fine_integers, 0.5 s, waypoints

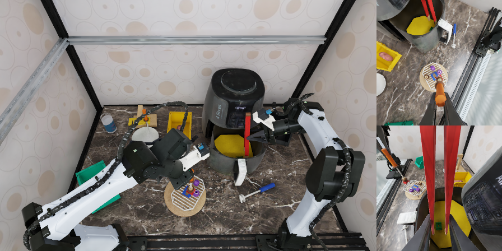R 352 -194 241, 9 88 -46, 99 -10 0, 31. L 175 45 268, 24 -48 -85, -89 -46 1, 14. Camera -121 58 884, 63 -2 -78, -2 -100 1
35152,-19389,24051,-16466,-14857,-9945,3106,17486,4516,26806,23614,-14331,6745,1437

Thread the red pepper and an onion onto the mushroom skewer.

35153,-19390,24043,-16470,-14849,-9932,3011,18743,2186,25770,23554,-14343,7000,0
